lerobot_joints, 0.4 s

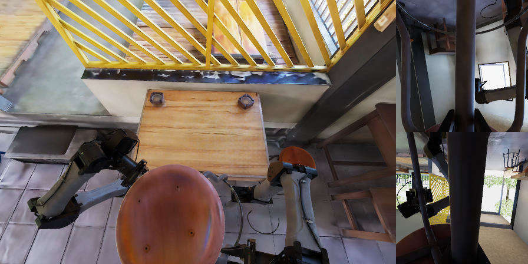R joints 169 82 94 -87 73 -110, -208 -105 378, 11 95 -30, -99 10 -7, 21. L joints -45 46 70 -85 65 -111, -27 125 344, -49 -78 -38, 80 -58 14, 22. Camera -119 -40 942, 46 3 -89, 4 -100 -1
{"right_j1.pos": 168.6, "right_j2.pos": 81.7, "right_j3.pos": 93.8, "right_j4.pos": -86.5, "right_j5.pos": 72.7, "right_j6.pos": -109.7, "right_grip.pos": 23, "left_j1.pos": -44.6, "left_j2.pos": 46.5, "left_j3.pos": 69.8, "left_j4.pos": -85.4, "left_j5.pos": 65.3, "left_j6.pos": -110.9, "left_grip.pos": 24}

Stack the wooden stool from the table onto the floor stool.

{"right_j1.pos": 167.3, "right_j2.pos": 86.4, "right_j3.pos": 86.5, "right_j4.pos": -82.6, "right_j5.pos": 65.7, "right_j6.pos": -90.8, "right_grip.pos": 0, "left_j1.pos": -56.9, "left_j2.pos": 49.3, "left_j3.pos": 62.7, "left_j4.pos": -78.5, "left_j5.pos": 67.2, "left_j6.pos": -112.6, "left_grip.pos": 0}
